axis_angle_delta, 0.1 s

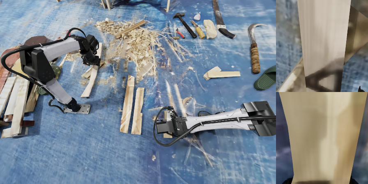R -61 -178 14, 4 -3 -100, 3 -100 3, 64. L 343 410 70, 6 18 -98, 4 -98 -18, 71. Camera -80 -6 716, 32 7 -94, 9 -100 -4

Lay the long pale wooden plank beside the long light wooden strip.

right position: -0.5 1.5 3.8; rotation: 0.82 0.57 0.00 3.5; gripper: 6.5
left position: -0.2 0.4 -2.2; rotation: 0.35 0.91 -0.23 1.6; gripper: 7.1
